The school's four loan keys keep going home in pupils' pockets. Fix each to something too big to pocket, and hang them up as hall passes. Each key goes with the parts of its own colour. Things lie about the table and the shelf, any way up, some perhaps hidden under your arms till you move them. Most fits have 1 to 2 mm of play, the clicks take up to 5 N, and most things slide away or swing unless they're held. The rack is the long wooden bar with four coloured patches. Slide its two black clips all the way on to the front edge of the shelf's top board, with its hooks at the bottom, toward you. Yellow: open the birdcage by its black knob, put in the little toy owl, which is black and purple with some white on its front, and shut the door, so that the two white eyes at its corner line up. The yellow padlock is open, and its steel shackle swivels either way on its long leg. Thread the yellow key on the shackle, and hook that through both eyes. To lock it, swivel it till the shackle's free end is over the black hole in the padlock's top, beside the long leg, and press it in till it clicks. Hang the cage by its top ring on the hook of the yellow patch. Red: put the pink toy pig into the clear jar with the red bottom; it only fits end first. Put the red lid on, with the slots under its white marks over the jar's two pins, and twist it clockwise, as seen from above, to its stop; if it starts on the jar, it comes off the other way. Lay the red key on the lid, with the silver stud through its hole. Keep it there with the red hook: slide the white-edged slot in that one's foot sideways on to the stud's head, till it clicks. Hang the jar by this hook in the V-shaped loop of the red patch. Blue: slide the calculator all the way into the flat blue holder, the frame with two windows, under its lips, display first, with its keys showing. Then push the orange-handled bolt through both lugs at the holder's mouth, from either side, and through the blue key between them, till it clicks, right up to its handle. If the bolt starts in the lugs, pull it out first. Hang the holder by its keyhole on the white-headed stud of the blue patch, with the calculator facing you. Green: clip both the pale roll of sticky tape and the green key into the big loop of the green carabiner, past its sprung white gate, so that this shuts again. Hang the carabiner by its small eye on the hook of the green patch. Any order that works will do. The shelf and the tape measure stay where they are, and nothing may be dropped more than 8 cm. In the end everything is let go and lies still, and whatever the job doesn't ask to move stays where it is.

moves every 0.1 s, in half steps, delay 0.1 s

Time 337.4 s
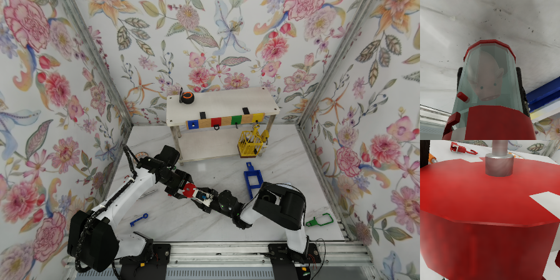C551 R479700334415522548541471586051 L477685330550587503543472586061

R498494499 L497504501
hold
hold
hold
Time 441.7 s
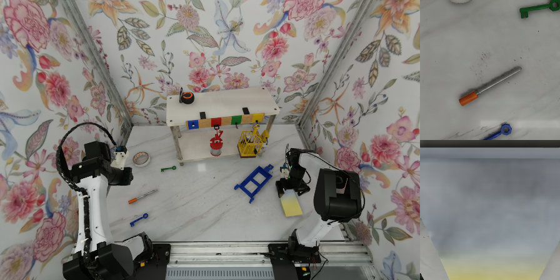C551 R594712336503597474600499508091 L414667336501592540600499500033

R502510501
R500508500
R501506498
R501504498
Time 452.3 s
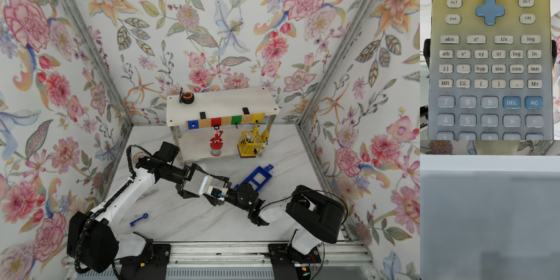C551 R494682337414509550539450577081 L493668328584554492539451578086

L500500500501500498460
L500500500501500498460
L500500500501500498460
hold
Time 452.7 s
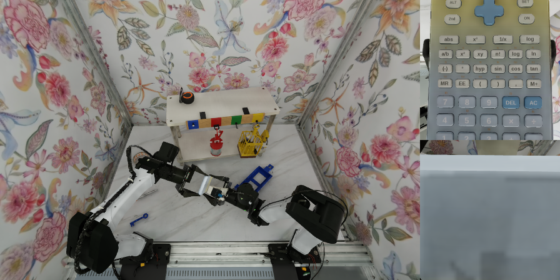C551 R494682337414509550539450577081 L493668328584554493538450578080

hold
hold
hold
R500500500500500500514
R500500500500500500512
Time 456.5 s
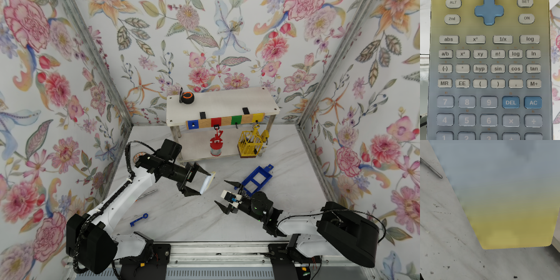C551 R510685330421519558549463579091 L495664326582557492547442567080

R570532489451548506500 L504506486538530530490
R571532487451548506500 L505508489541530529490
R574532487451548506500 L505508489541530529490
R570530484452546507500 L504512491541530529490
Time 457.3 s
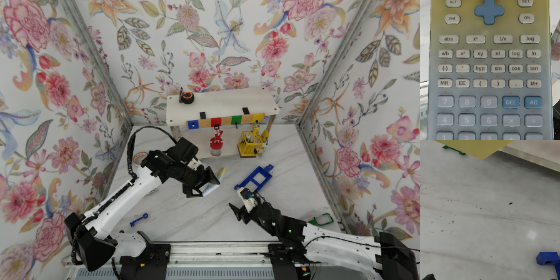C551 R527688325442540571578501563064 L500660319565575494575437523080

R553496492457538515460 L505538503548530529490
R550498497458536513460 L508548506549530528490
R549498502458534513474 L509558508549528528490
R546494511458532516492 L510572514552528527490
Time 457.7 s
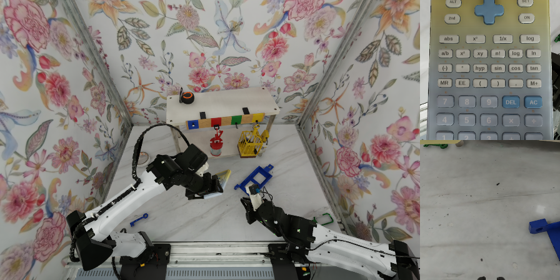C551 R533688324450551570586518548004 L502663316556583499583444497080

R539496514457528517500 L509582518554526524490
R533496522459526518500 L514580529558526522490
R529496529458522520500 L519572537561524517490
R543506555457530517500 L523562537562522512490
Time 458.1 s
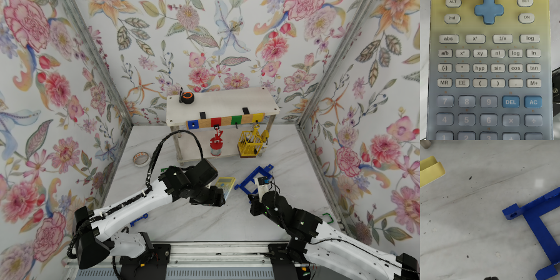C551 R542689329459562567591532526000 L504676314546589507587457474080

R555510577456538516500 L526562537559522508490
R552512580457538515500 L522562532555520510490
R542510574461532515500 L522562529554520509490
R533504563466526516500 L519566522550520512490
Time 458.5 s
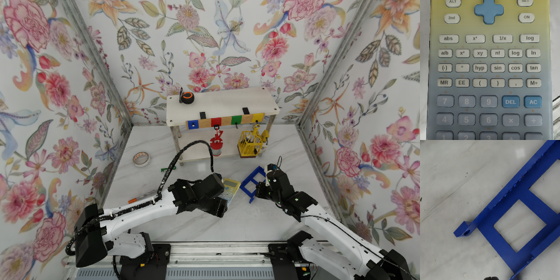C551 R554694342473577559593537493000 L506687314542589519584470454080

R527498557470524516500 L518574517546518514490
R528500555471522514500 L513580513542518516490
R529506550470522513500 L509584511541518518490
R529508546468522512500 L506584509538518518490
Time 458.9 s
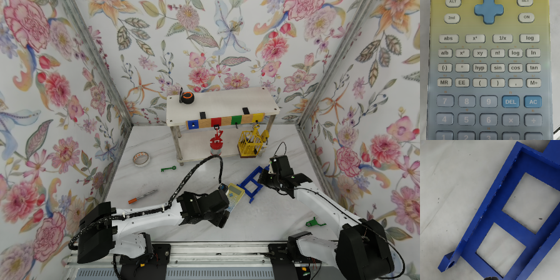C551 R561698353477584548588540473000 L508698311539588527578484440080

R529506546466524511500 L504584508540518519490
R530504549467524509500 L503556517533512512490
R530506549467524509500 L502528523527504506490
R532508550470524509500 L500506529522498500490
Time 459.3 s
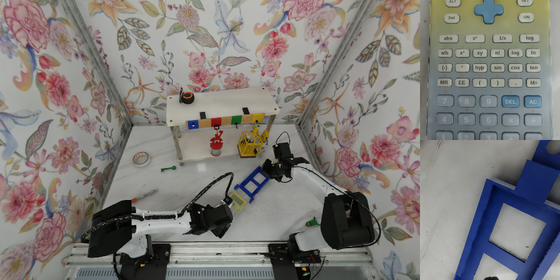C551 R567700363478590538581538455000 L509710308534589531572497430080

R533508548470524509500 L498502528520496499490
R533508551470524509500 L493504524516496501490
R534508554470524509500 L490506522515496503490
R519504529477516506500 L489508519512496503490
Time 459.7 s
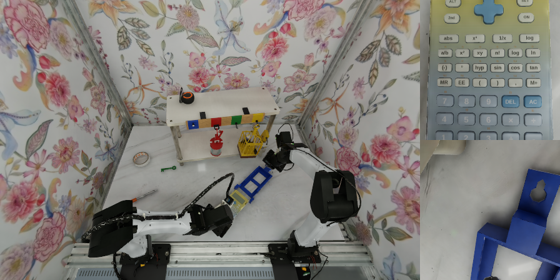C551 R573703375479593529573535441000 L510710309536587535571498430080

R506500502482508505500 L491506513509496504490
R496496478486502503500 L496504509506498502490
R493492481491502503500 L498502503
R494490487493502503500
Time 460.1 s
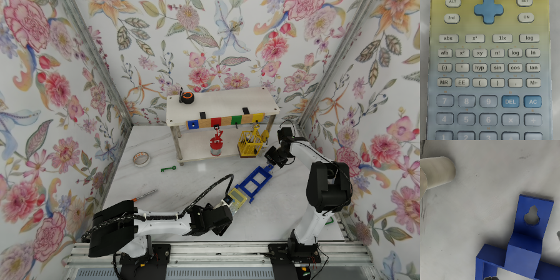C551 R576704379479595525569532435000 L509710312535585539572502431080

R495490489493500503500
R496490492
R498492496
R498498496
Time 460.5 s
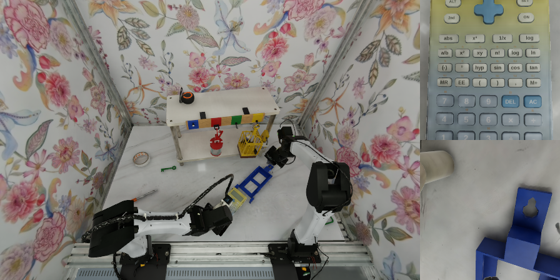C551 R576703378478595523568531434000 L509710312535585540572503431080

hold
hold
hold
hold
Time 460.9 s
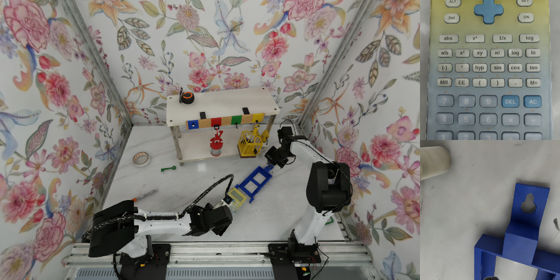C551 R576703377478595521568530434000 L509710312535585540572503431080

hold
R501480498505484496500 L498508499498506499490
R503462495508470491500 L498514499497512498490
R506448492513456487500 L501512496495512497490
R507440490514448486500 L507502497496508495490
R509444489517446485500 L514492497498506492490
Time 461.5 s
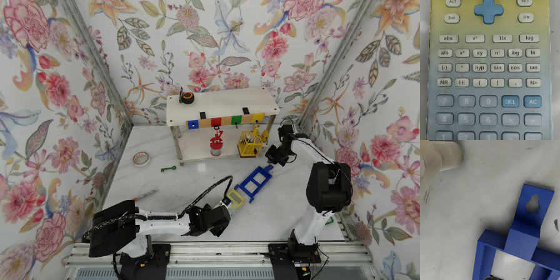C551 R575700377478595521577530443000 L507713311534586538570503429080

R512450493520446484500 L514490500500504493490
R513474494521446483500 L513490499499504494490
R511492498521446483500 L510492499499502494490
R512510496517454485500 L510492499
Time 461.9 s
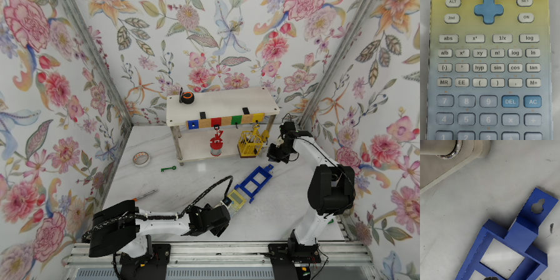C551 R575695377478595523590529467000 L508713311536586537569502428080

R514522493516460487500 L509492501
R514526493512468489500 L506492502
R513522494513474492500 L503492502
R510516499513478492500 L503494502
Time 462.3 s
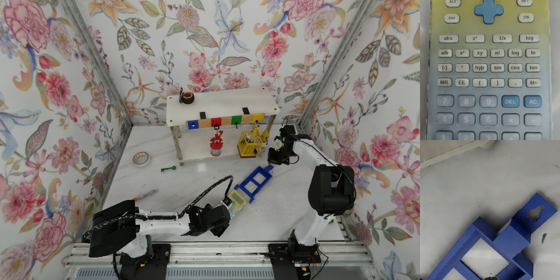C551 R576699375478595522596525487000 L508713311537586536569501428080

R510508499511486495500 L503494502
R509504501511488495500 L502494501
R510506499509490494500 L502494501
R509512494508488496500 L502494501
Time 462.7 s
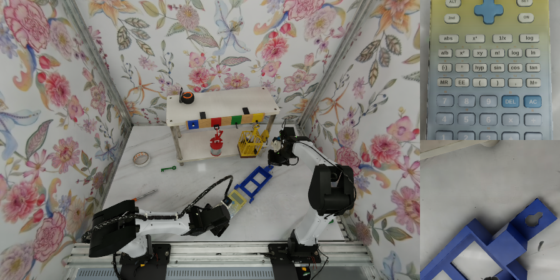C551 R576701375478595522597524493000 L508713311537585536569501428080

R509514494506488494500 L502496501
R511512495508490496500
R509506497508492496500
R509504497507494497500
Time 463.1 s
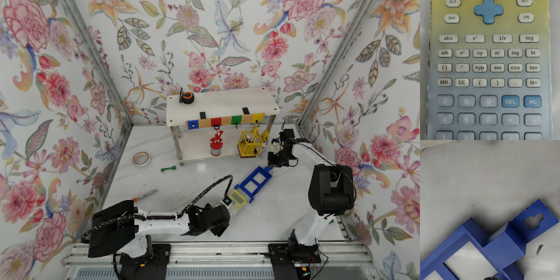C551 R576704374478595522597523497000 L509712311537585537569501428080

R508498498507496497500
R507496500507498497500
R508496498
R508496498
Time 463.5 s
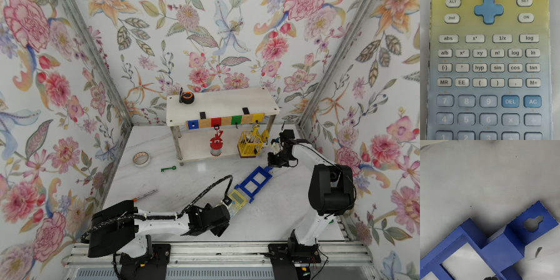C551 R576704374478595523597523499000 L509712311537585537569501428080

R508496498
R506494502
R503496502
hold
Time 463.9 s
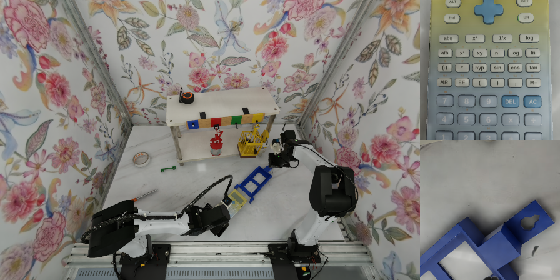C551 R577704374478595524598522500000 L509712311537585537569501428080

hold
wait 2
R498518503 L504506501
R495534511 L508514503498500496490
R496542509 L508522503
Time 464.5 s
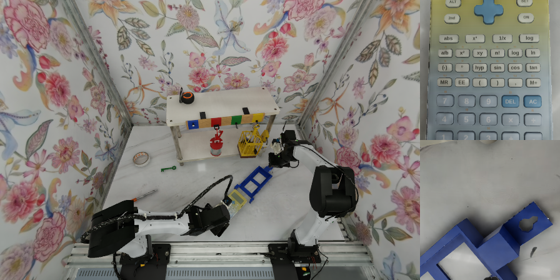C551 R577704375479594525598522500000 L509712311538585537569501428080

R496546509 L506532502496500499490
R498550503 L499536497495502504490
R498550499494502501500 L493534493494502506490
R499546497494502501500 L492526494497502505490
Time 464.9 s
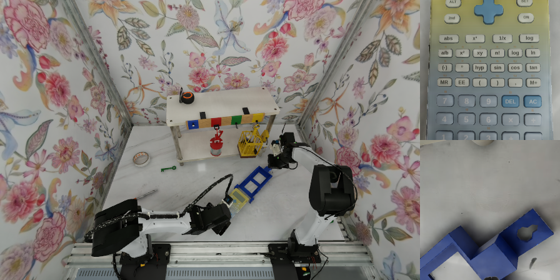C551 R577708375479594527598521500000 L511713312540584537570499428080

R501544498494502501500 L490524493497502505490
R501542498493502500500 L490524493497502505490
R499542497493502500500 L488524492496502507490
R498538496493502500500 L488524492496502507490
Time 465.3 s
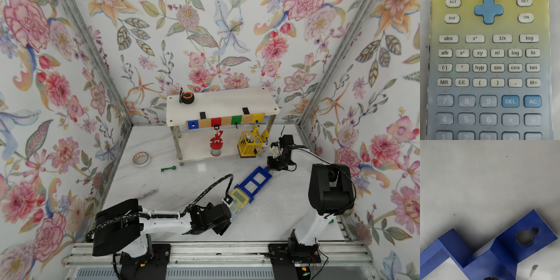C551 R577711375479594526598521500000 L511713312540584537569498428080

R499536494493502500500 L487520494497502505490
R500538493492502502500 L491512496
R501540491492502502500 L497504498
R499540490492502502500
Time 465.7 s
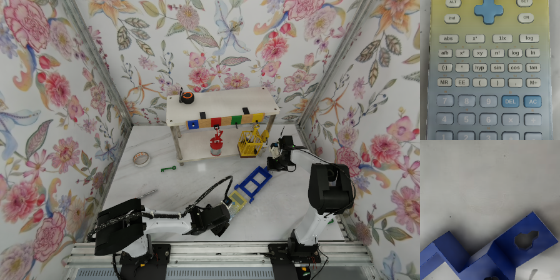C551 R577712375480594527598521500000 L509716312538586535569499427080

R499538490492502502500 L503496499
R499538490490500501500 L502498501
R499538490490500501500
R499540490490500501500
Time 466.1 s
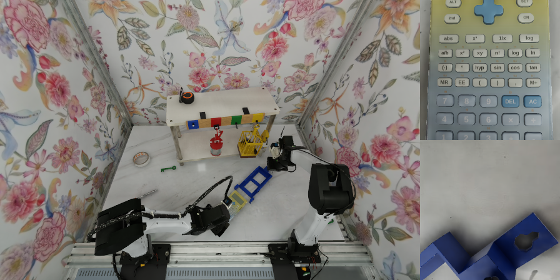C551 R577712375479594527598521500000 L509716312539586535569499427080

R499538490490500501500
R499538490490500501500
R499538490490502501500
R498538489490500501500 L505500503
R499538490490500501500 L512500508499502497490
R498540489490500501500 L512500511
R498538489490500501500 L517500514
R498538489490500501500 L520496513
R499538487490500501500 L523494513
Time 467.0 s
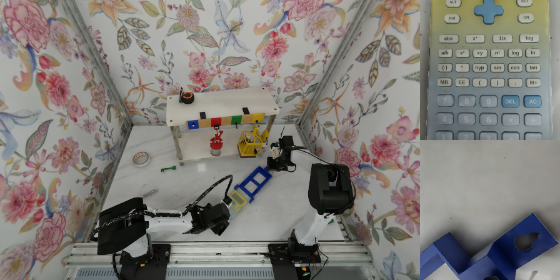C551 R577712375479594527598521500000 L510718313538586534568498427080

R499538490490502501500 L526492512
R498538489490502501500 L526492515
R498538489490500501500 L524490514
R499540487490500501500 L524490514
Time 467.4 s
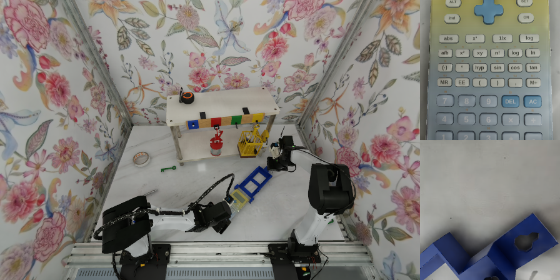C551 R577712375479594528598521500000 L512718314539586534568498427080

R499540487488502499500 L523490515
R499538487488502499500 L523492515
R499538487488502499500 L523492515
R501538488488502499500 L523492515
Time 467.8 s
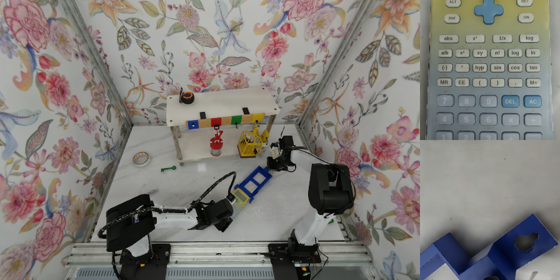C551 R577712375479594528598521500000 L514718316539586534568498427080

R501538488488502499500 L523492515
R501538488488502499500 L524492514
R501538488488502499500 L524494514
R500540486487502501500 L525496517
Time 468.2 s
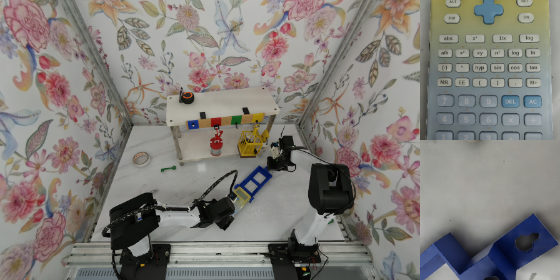C551 R578712376480594529598521500000 L515718318539586534568498427080

R498540482486500503500 L525496517
R497538479484500502500 L500500500500500500490
R497538476484500502500 L500500500
R497538476484500502500
